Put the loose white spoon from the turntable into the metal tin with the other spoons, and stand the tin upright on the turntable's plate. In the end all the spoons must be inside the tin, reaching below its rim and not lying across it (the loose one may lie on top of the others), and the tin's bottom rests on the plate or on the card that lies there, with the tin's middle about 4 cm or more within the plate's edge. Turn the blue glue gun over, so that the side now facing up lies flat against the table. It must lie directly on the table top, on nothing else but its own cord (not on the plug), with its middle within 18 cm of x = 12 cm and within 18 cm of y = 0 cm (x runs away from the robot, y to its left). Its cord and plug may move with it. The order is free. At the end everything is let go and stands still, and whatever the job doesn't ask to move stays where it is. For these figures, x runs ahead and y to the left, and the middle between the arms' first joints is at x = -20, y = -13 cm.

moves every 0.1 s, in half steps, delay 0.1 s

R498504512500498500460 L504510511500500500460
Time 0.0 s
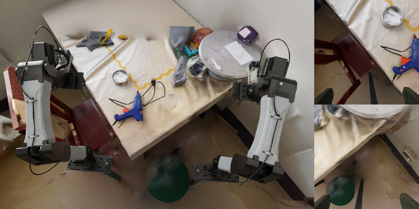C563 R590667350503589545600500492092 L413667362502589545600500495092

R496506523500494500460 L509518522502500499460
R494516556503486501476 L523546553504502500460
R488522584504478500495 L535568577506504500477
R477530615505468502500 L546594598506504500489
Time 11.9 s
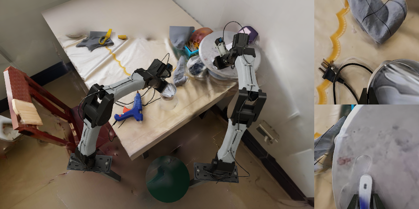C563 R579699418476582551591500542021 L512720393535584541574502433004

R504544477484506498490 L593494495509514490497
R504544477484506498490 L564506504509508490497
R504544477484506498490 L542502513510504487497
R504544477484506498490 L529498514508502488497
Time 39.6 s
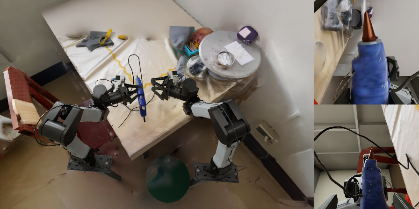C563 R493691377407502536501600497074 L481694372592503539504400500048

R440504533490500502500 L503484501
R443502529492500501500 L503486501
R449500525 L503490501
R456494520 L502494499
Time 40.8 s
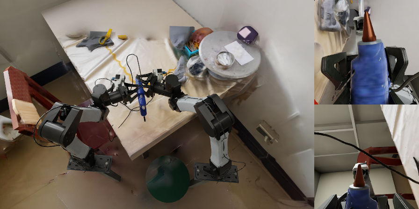C563 R476694383406504535501600491074 L481692372592502539503400498048

R498494505
R498492505
R498494505
R498492505
R498492505
R498492505
R498492505
R498492505
R498494505
R499496503
hold
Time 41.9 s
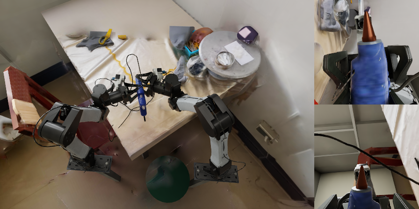C563 R475693383406504535501600492074 L481692372592502539503400498048

hold
hold
R501500502500502500460
R501500502500502500460
R500500500500500500460
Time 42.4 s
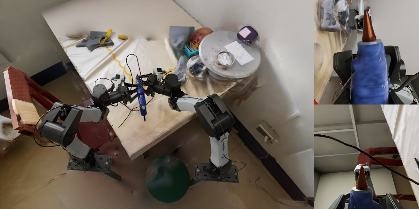C563 R475693384406504535501600492049 L481692372592502539503400499048

R500500500500500500460
R500500500500500500460
R500500500498500501460
hold
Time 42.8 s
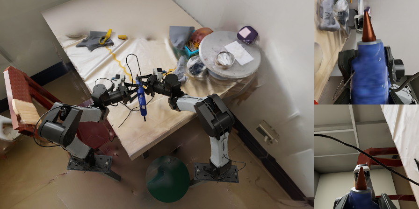C563 R475693384407504535501600492042 L481692372592502539502400499048

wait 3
L498502501501500502534
L500502500501500502534
L500502500501500502526
R499490498503500501460 L498514501494500500500
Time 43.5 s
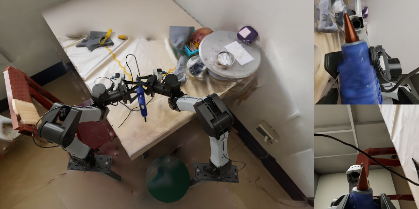C563 R475695384407506535502600490041 L481690372592500539502400495080

R501486497503500503460 L500520500489500500500
R501486497503500503460 L500520500489500500500
R501486497 L498520501487500501500
R501486497 L498520501487500501500
R501486497 L487520494487500501500
R501488497 L472522490487500501500
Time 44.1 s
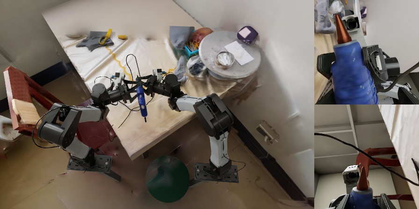C563 R475695384407505535502600491041 L482689372592500538503400493080

R501490497 L436520476487500501500
R502494499 L403524463486498501500
R505498502501500493490 L389516460491500525500
R506502504503500486490 L396508462494506550500
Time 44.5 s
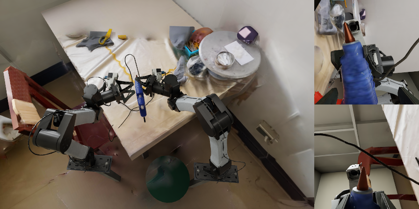C563 R474694383406505535501600490041 L471689370592503540505400496080

R504498505514500471490 L407474466520518567500
R502482506527498459490 L412434485556526577500
R500462506540494445490 L416440499566530579500
R495440509553488438490 L413460504561528583500
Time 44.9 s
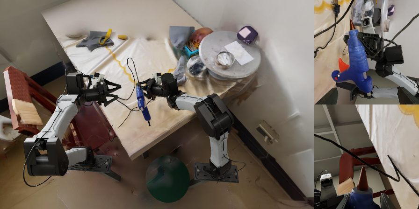C563 R476707383410530533525595480041 L456685363587536533535407508080

R490432508560482435490 L417482518553524578500
R490440513563480432490 L423504518537518571500
R493462516559480427490 L434516513521512558500
R495484519556482424490 L442520510510506548500
